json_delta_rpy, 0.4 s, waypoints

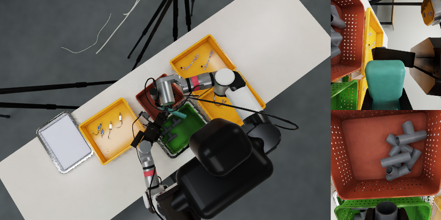R 392 -20 178, 0 0 -100, -1 -100 0, 22. L 339 13 190, 56 -81 -17, 9 -14 99, 28. Camera 244 81 1271, 9 -6 -99, -58 -81 0

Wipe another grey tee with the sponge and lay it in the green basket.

{"right": {"position": {"x": -30.6, "y": 4.6, "z": -13.8}, "rotation": {"roll": 1.8, "pitch": 0.0, "yaw": 11.5}, "grip": 0.00}, "left": {"position": {"x": -38.4, "y": 74.4, "z": 10.1}, "rotation": {"roll": 0.2, "pitch": 0.1, "yaw": -0.1}, "grip": 0.00}}
